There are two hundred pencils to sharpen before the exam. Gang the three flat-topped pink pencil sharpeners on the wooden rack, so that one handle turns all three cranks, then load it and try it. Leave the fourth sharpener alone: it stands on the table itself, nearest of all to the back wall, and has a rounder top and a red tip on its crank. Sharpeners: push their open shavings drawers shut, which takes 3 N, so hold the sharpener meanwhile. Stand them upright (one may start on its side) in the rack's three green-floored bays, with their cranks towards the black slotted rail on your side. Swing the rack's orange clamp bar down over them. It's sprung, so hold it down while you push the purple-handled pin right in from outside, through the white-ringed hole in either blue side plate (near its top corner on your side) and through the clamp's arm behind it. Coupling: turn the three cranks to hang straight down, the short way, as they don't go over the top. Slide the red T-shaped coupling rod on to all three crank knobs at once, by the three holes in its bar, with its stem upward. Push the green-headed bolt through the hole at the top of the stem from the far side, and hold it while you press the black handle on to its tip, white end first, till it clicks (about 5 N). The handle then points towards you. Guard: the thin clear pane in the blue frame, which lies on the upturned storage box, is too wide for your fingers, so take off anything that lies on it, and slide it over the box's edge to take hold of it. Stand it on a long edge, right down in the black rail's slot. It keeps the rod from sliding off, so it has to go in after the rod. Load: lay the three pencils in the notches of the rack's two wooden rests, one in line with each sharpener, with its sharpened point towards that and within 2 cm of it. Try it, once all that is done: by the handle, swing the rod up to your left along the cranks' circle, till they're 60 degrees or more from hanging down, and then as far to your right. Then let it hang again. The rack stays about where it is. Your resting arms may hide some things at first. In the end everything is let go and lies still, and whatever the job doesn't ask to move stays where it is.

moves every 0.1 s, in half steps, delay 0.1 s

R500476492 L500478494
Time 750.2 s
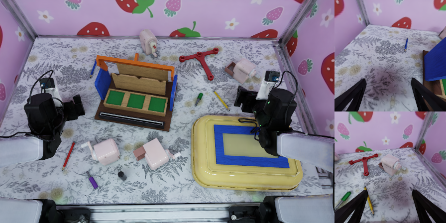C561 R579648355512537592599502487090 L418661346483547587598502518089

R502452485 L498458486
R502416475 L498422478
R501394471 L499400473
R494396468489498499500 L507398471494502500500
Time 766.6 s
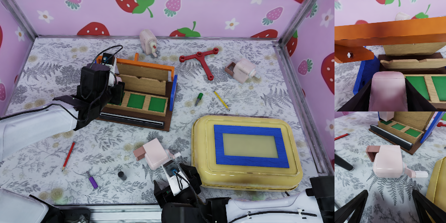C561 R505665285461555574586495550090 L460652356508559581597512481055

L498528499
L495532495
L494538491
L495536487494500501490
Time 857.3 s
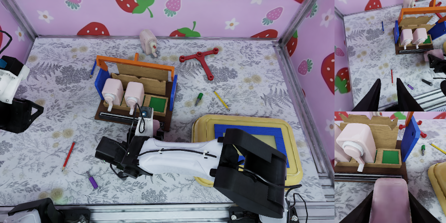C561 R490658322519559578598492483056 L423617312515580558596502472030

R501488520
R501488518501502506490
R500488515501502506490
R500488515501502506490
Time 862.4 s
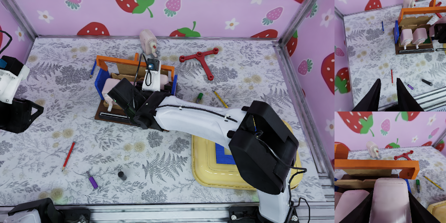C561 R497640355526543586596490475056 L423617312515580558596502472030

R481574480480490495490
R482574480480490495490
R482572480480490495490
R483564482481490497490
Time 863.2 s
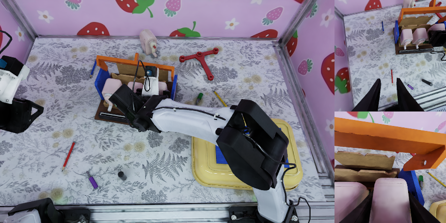C561 R496650353525550583597484480056 L423617312515580558596502472030

R495496495
R497494497
R500494500
R500494502
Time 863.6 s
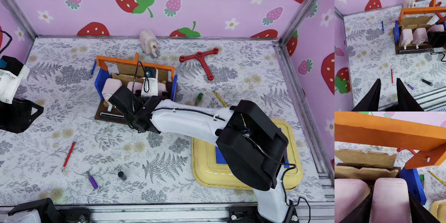C561 R495650353524551583597485481056 L423617312515580558596502472030

R500494502
R500494502
R500494502
R500494502
R500494502
R500494502
R500496502
R498502499
R493508496
R492516494
R492522494
R495524495
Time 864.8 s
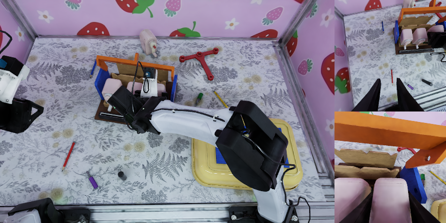C561 R494650352524551583597486481056 L423617312515580558596502472030

R498526499
R500526498
R500524500
R500520498501500496490
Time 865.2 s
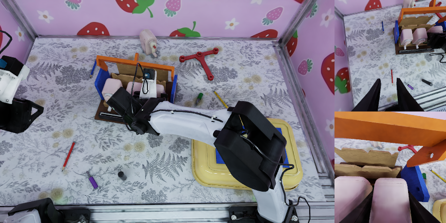C561 R494651352523551583597486481056 L423617312515580558596502472030

R500520498
R493518498501498496490
R490518494499496496490
R490516492499496496490
R489512490499496496490
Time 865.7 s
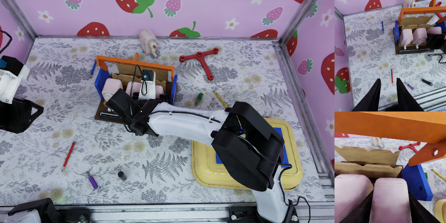C561 R493652351523551583597486481056 L423617312515580558596502472030

R492512492
R494512493
R500514500496498501490
R505516503493498504490
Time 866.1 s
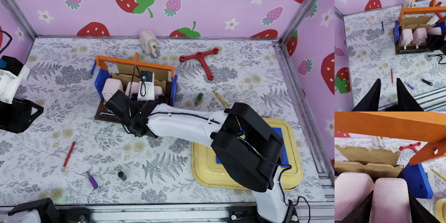C561 R492652351522550584597486482056 L423617312515580558596502472030

R507518504491498506490
R510520506488498511490
R510522506485496514490
R512524507484496517490
R510524506483498515490
R510522506485498512490
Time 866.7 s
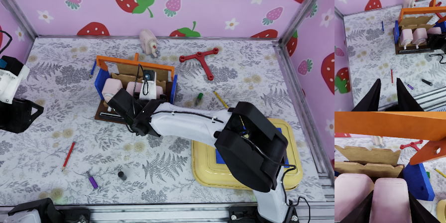C561 R493652351520553582598490483056 L423617312515580558596502472030

R509522504488498509490
R509520502489498507490
R508520500489498507514
R508518500489500505500
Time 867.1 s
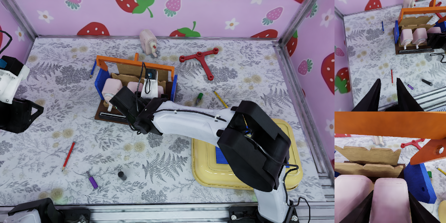C561 R493652352518555582598492483056 L423617312515580558596502472030

R508518500489500507514
R508512500491502506500
R503504489493502504500
R499494480
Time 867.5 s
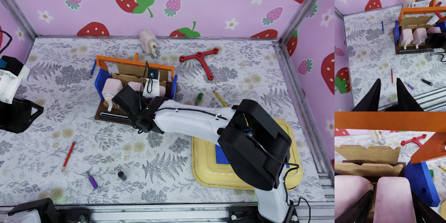C561 R494654352517558580598495483070 L423617312515580558596502472030

R498484469
R497472466
R493460456
R494448452
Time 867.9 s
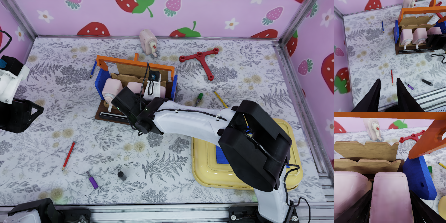C561 R494654349518560578598494481070 L423617312515580558596502472030

R498458445503500497500
R505472439509500494500
R516504434515502486500
R526532433518502481500
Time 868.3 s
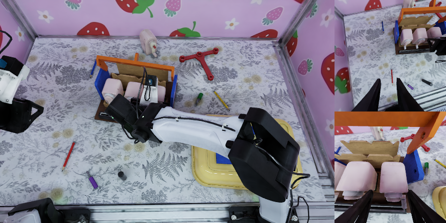C561 R493650341516559579598495483070 L423617312515580558596502472030

R522524457517502485500
R517518471520504491500
R512514474523504492500
R514522476522504490500
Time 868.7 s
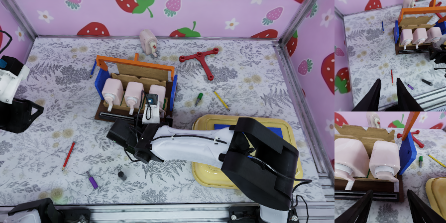C561 R496657332521553582598489483070 L423617312515580558596502472030

R515528478520502489500
R517522510516502490480
R521516536512504491480
R517508541510504491477
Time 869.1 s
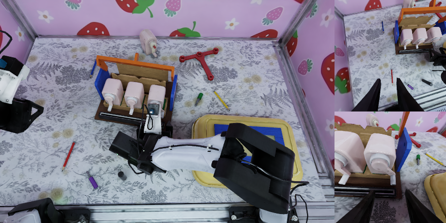C561 R497660330521548585598488482056 L423617312515580558596502472030

R514504538508502490487
R507508521506500490492
R500510506504498491500
R486516503503498497500
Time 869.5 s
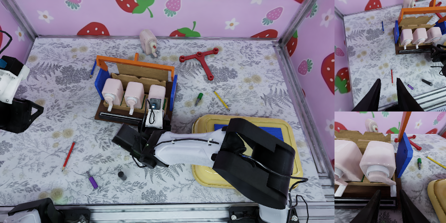C561 R498659335521545586598491481037 L423617312515580558596502472030

R478518503503498503500
R478518503
R474512504503500503500
R470510504
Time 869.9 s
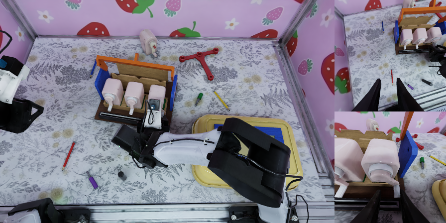C561 R496661335520545587598493481037 L423617312515580558596502472030

R468508504
R469508502502498501500
R473508499
R473508499
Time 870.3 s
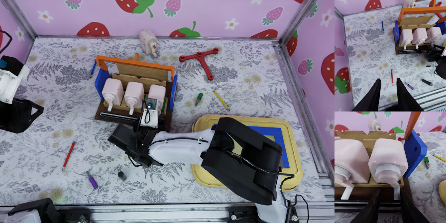C561 R493662336520545587598495480037 L423617312515580558596502472030

R471508499
R479508497
R486508495
R492508494
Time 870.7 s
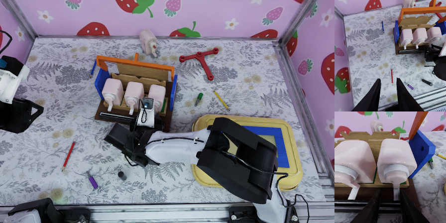C561 R490662337519545588598497481037 L423617312515580558596502472030

R492508494
R492508494
R492508494
R495508495
R500506498
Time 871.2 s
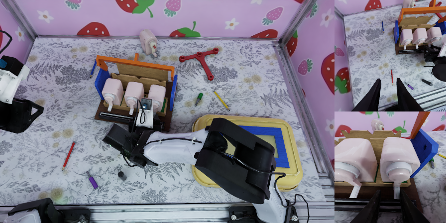C561 R489662336518545588598496481037 L423617312515580558596502472030

hold
R502498501
R502496501
R502496501
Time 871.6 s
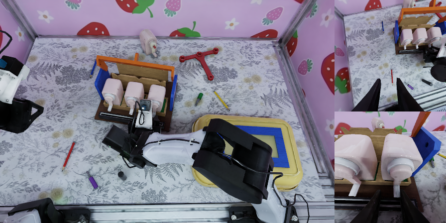C561 R489663336519545587598495482037 L423617312515580558596502472030

hold
hold
hold
R500500502500500502485
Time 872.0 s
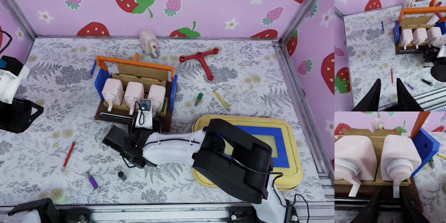C561 R489663336519544588598494481037 L423617312515580558596502472030

R500500502500500502485
R500500500500500502492
hold
hold
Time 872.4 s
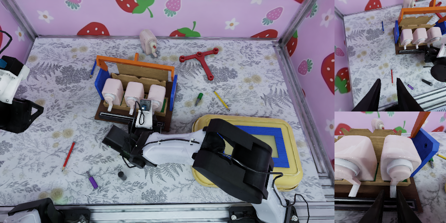C561 R489663336519544588598494481023 L423617312515580558596502472030

hold
R500500500500500502518
R502500500500500500518
R502502500498500500510
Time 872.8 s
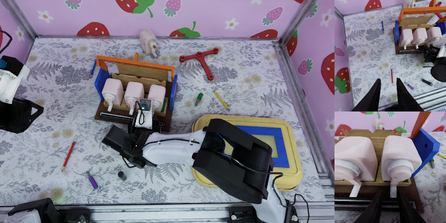C561 R489663336519544588598496481035 L423617312515580558596502472030

R504502499
hold
hold
R504492491498500500505
R506484482500500500505
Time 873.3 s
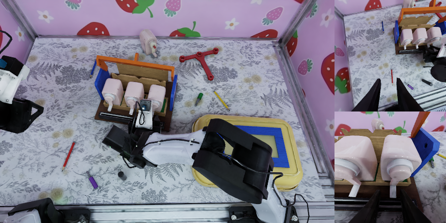C561 R489663336519544588598495481041 L423617312515580558596502472030

R511466479498500500509
R512446474498500500507
R516426490493500504500
R522418505489502505500
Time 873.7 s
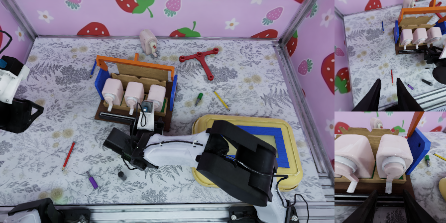C561 R491661334520545587598494481051 L423617312515580558596502472030

R520430524483502506506
R516440537479500505506
R507458537481500505514
R499468527482496502511
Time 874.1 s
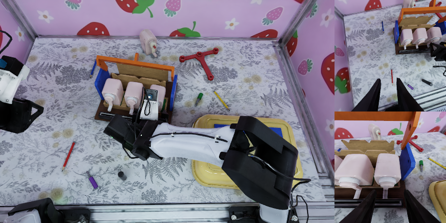C561 R494651337520551584598495479059 L423617312515580558596502472030

R491474515484494502506
R491476513486494502500
R490478511490494502500
R493480514490496502500
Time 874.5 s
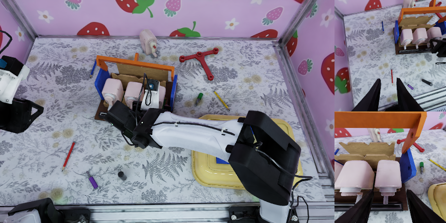C561 R494649340520556581598495480067 L423617312515580558596502472030

R494482516492496502500
R491482515494498501500
R492486510
R495492503
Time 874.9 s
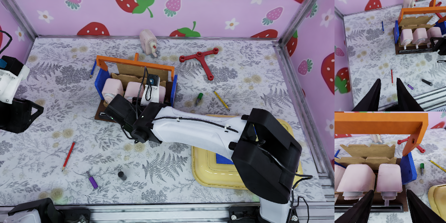C561 R494647342519558579598496480067 L423617312515580558596502472030

R495498503
R495498503
R495498503
R495498503
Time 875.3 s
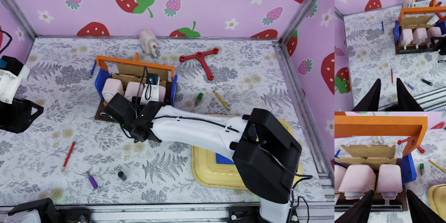C561 R494647342519558579598495480067 L423617312515580558596502472030

R499502502
R500504502
R500504502
hold
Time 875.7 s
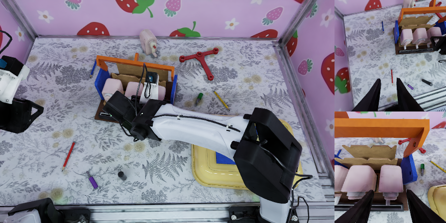C561 R493646343518559579598495481067 L423617312515580558596502472030

hold
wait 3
R500504508500500502500
R502510514501500504500
R502518524502500508500
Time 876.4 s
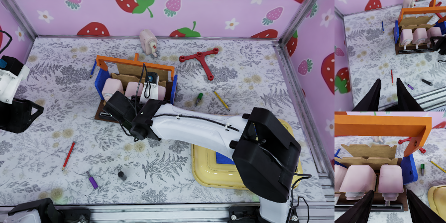C561 R493647343518559578598495481067 L423617312515580558596502472030

R504524530502498510500
R504532530501498510500
R503534528501498510500
R498530523502496508500
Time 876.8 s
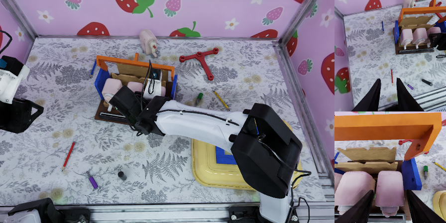C561 R495649348517559579598499480067 L423617312515580558596502472030

R497528519501496506500
R496524516
R497522513
R500518506
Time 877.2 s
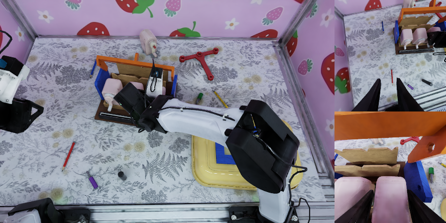C561 R495652352515560579598501481067 L423617312515580558596502472030

R500514502
R500510500
R501510498
R501512498
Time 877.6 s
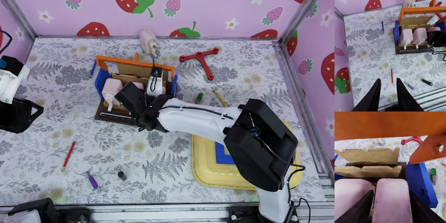C561 R494652353514559579598502481067 L423617312515580558596502472030

R503512497
R501510498500500500460
R501506498500500500460
R500502500500500500460
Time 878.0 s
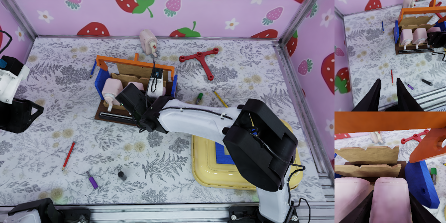C561 R495653352514560579598502482056 L423617312515580558596502472030

R500502500500500502460
R500502500500500500460
hold
hold
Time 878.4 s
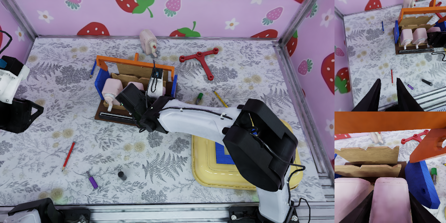C561 R495653352514559579598502482056 L423617312515580558596502472030

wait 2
R504502499
R506502499
R510502498
R514504497
R517504496
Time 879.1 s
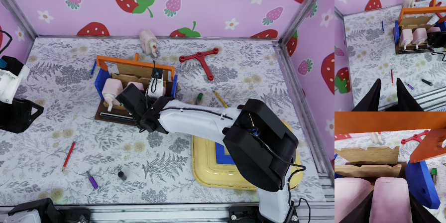C561 R495653352513559580598502482056 L423617312515580558596502472030

R519504495
R519504495
R519506495
R519506495495502495490
